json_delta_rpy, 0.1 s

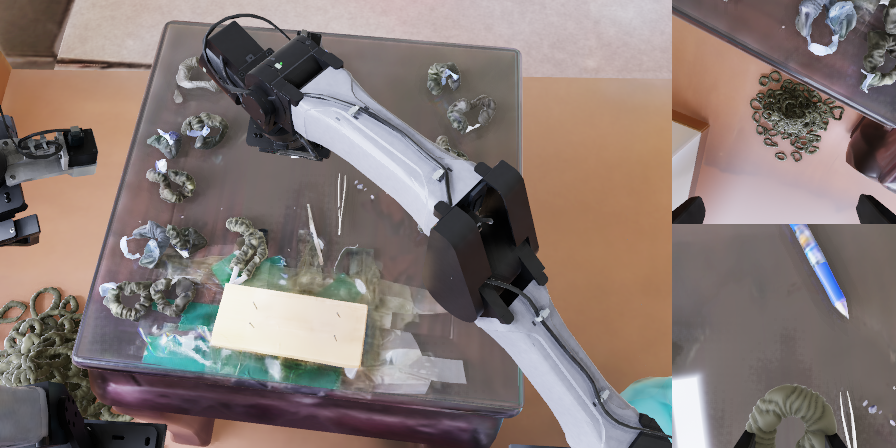R 405 66 87, 43 -6 -90, -14 -99 0, 34. L 253 372 158, 13 0 -99, -91 -39 -12, 92. Camera -88 -7 843, 44 3 -90, 5 -100 0

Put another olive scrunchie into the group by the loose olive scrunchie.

{"right": {"grip": 0.33}}
